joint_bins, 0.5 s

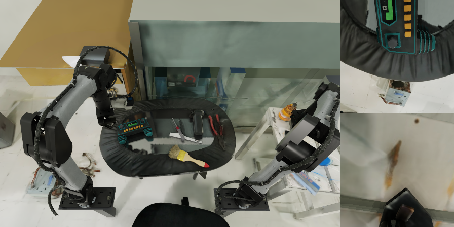R joints -43 100 89 -78 -1 40, 234 -529 155, 2 0 -100, -99 -11 -2, 11. L joints -14 97 87 -80 -1 60, 293 238 160, 0 1 -100, -96 -28 0, 93. Camera -163 -11 872, 56 -1 -83, 0 -100 1

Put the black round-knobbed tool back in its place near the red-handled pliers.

128 132 162 98 128 128 29 128 128 128 128 128 128 254
